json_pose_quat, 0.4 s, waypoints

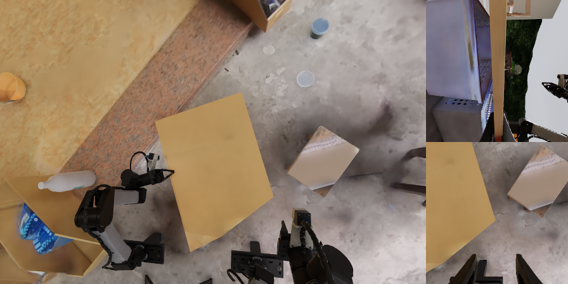R 249 -337 419, 43 0 -90, 0 -100 0, 43. L 360 132 140, 28 -96 -7, 1 -7 100, 6. Camera 450 -202 1021, 6 16 -99, 2 -99 -16
{"right": {"position": [0.249, -0.337, 0.419], "rotation": [0.000, 0.976, 0.001, 0.219], "gripper": 0.043}, "left": {"position": [0.360, 0.132, 0.140], "rotation": [0.674, 0.725, 0.103, 0.100], "gripper": 0.006}}

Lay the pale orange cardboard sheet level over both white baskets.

{"left": {"position": [0.350, 0.128, 0.130], "rotation": [0.678, 0.724, 0.099, 0.073], "gripper": 0.000}}
